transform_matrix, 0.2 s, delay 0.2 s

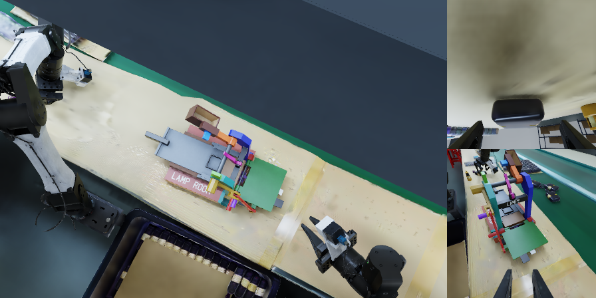R 209 -170 204, 37 84 -41, 91 -41 0, 23. L 246 659 38, -34 35 -87, -75 -66 3, 86. Camera 64 -26 1053, 24 12 -96, 45 -89 0
right matrix: 0.167 0.914 0.371 0.209 0.370 -0.406 0.836 -0.170 0.914 -0.003 -0.406 0.204; gripper: 0.023
left matrix: 0.567 -0.749 -0.342 0.246 -0.663 -0.662 0.350 0.659 -0.489 0.029 -0.872 0.038; gripper: 0.086

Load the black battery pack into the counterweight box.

right matrix: 0.166 0.914 0.370 0.208 0.369 -0.405 0.836 -0.170 0.915 -0.002 -0.404 0.204
left matrix: 0.574 -0.756 -0.316 0.244 -0.660 -0.655 0.367 0.669 -0.485 -0.002 -0.875 0.024
